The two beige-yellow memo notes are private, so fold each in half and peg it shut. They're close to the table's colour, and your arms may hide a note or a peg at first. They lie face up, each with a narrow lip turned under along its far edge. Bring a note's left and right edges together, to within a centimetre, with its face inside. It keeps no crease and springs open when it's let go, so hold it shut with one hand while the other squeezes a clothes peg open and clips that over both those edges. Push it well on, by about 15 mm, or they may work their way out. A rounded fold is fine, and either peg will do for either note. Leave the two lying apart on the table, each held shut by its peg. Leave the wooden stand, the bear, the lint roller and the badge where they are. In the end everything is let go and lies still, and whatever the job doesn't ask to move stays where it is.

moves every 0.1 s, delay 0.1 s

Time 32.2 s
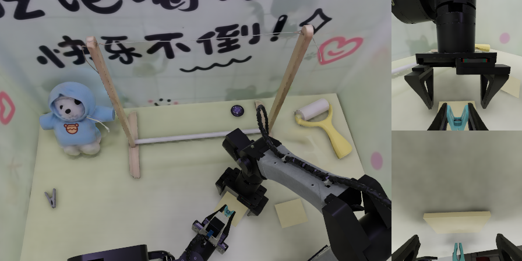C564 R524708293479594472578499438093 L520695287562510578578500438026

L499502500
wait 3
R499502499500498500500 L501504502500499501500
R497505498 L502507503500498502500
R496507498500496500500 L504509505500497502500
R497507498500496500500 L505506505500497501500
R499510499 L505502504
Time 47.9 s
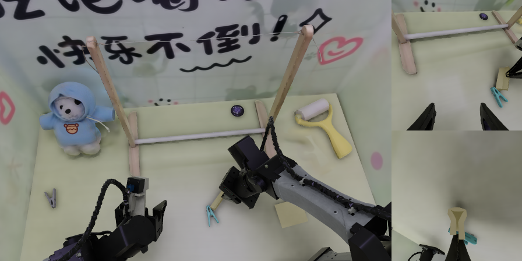C564 R516705298456590496576534444001 L470683291530566569595480477055

R486497508505500508500 L464505498487501507500
R485498509506500509500 L455502502486499506500
R487498508505500508500 L469500498490501505500
R486497509505500508500 L471501495489503505506
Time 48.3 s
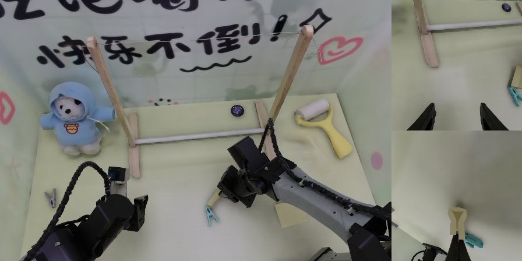C564 R514705299453588499574539445001 L458684294523575562597481486055

R485496509506500509500 L468503496487503505506
R484497510506499509500 L457502500486500505500
R487498508505499508500 L471501497490503504500
R487500508504499508500 L474503493489505504500
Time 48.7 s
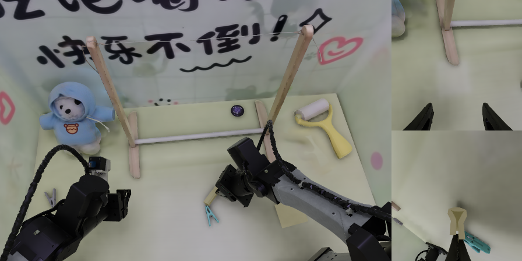C564 R512705301449586503572545447001 L446684297518582555598482494061

R487505507504500507500 L470505494487505504500
R486509507503500507500 L460504499485501504500
R488508506502500506500 L473502496489503503500
R487506508503499506500 L476503494488505503500
